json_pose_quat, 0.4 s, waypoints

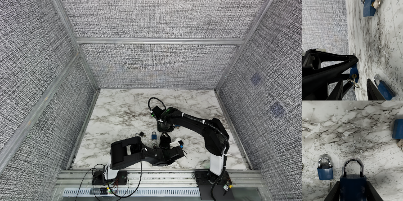R 279 -30 82, 16 -2 -99, 0 -100 2, 38. L 246 -24 84, 97 1 -25, -25 2 -97, 37. Camera -119 68 887, 64 -1 -77, 0 -100 1
{"right": {"position": [0.279, -0.030, 0.082], "rotation": [0.012, 0.997, 0.000, 0.079], "gripper": 0.038}, "left": {"position": [0.246, -0.024, 0.084], "rotation": [0.437, -0.556, 0.563, -0.426], "gripper": 0.037}}

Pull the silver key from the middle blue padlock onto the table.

{"right": {"position": [0.279, -0.031, 0.081], "rotation": [0.014, 0.997, 0.002, 0.077], "gripper": 0.000}, "left": {"position": [0.247, -0.030, 0.086], "rotation": [0.428, -0.554, 0.567, -0.434], "gripper": 0.000}}
